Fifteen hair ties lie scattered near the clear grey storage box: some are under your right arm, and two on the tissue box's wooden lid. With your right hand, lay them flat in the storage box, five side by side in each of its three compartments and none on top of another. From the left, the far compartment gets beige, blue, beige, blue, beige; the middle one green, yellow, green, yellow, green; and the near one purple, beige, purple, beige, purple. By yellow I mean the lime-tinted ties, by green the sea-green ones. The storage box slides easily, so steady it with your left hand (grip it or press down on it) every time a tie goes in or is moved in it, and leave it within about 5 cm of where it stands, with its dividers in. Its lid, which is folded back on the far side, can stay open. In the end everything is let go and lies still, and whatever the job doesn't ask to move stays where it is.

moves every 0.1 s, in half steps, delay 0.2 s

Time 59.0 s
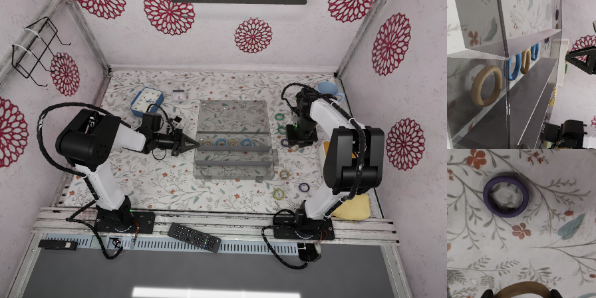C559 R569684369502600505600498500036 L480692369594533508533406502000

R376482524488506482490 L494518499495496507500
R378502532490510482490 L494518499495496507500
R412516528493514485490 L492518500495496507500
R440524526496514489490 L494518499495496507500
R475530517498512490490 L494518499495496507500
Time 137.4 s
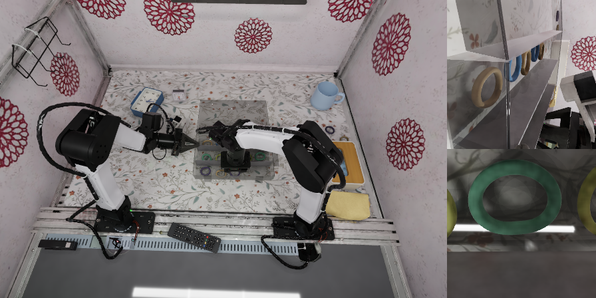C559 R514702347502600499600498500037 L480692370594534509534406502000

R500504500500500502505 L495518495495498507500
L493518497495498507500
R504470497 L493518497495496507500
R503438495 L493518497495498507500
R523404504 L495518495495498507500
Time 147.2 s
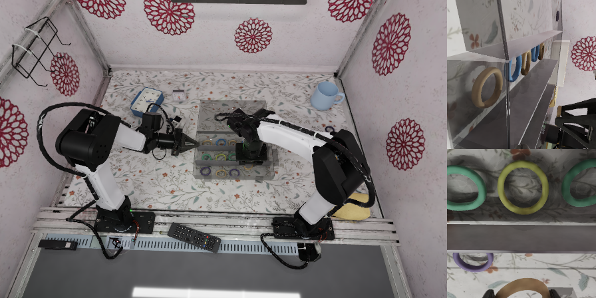C559 R526692348500600500600500500035 L480692370594534509534406502000

R493560505 L493516497495496507500
R493544507 L493518497495496507500
R495538505 L493518497495496507500
R498530502498500498514 L493518497495496507500
R500524500497502496509 L493516497495496507500
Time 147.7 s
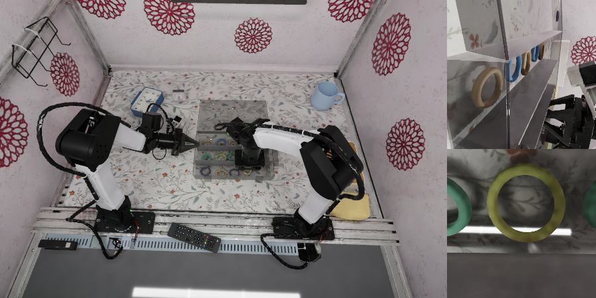C559 R526701348500600500600500500035 L480692370594534509534406502000

R502518498497502496506 L493518497495496507500
R503514495 L493518497495496507500
R503484495 L493518497495496507500
R505452495495500497500 L493516497495496507500
R519418504495502497516 L493518497495496507500
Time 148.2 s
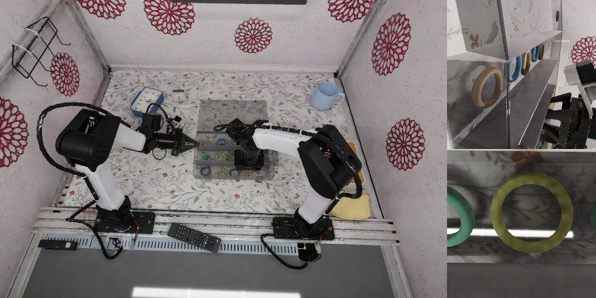C559 R525702349500600501600500500044 L480692370594534509534406502000

R532392516498502498516 L493518497495496507500
R578410536498508498509 L493516497495496507500
R621440547493510495500 L493518497495496507500
R651476554491512494500 L493518497495496507500
R652490558491510496500 L493518497495496507500
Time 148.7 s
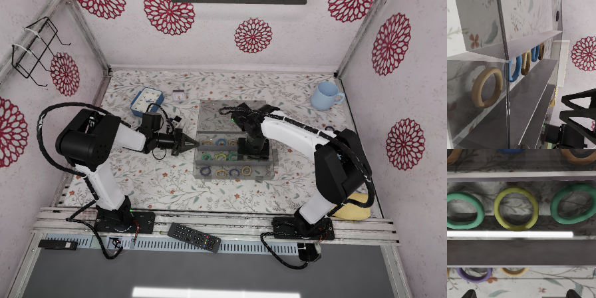C559 R531687354498600503600502495059 L480692370594534509534406502000

R645494565493508497500 L493518497495496507500
R643496574496506499500 L493518497495496507500
R641502576496508499500 L493516497495496507500
R643508574494508499500 L493518497495496507500
R641508574494508501500 L493518497495496507500
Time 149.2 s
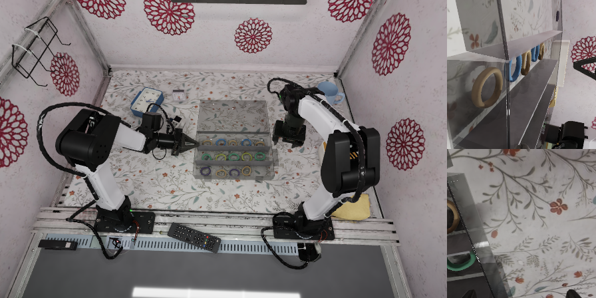C559 R563684368501600501597500477059 L480692370594534509534406502000

R641506576494510501500 L493518497495496507500
R643508574494510501500 L493516497495496507500
R642508570494510503500 L493518497495496507500
R637514565493508504500 L493518497495496507500
R632518562493506504500 L493518497495496507500
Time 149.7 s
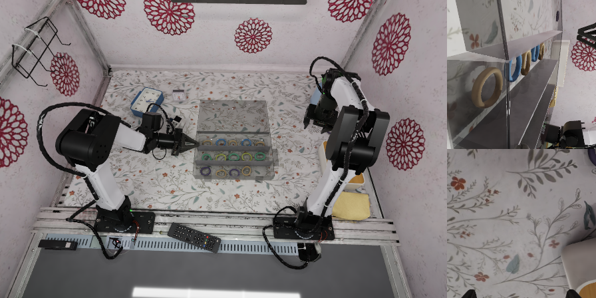C559 R593683385502600502593499464059 L480692370594534509534406502000

R600538543491502504500 L493518497495496507500
R569556527489498506500 L493516497495496507500
R532564506487496507500 L493516497495496507500
R513562504491496506500 L493518497495496507500
R505556505495496505500 L493518497495496507500
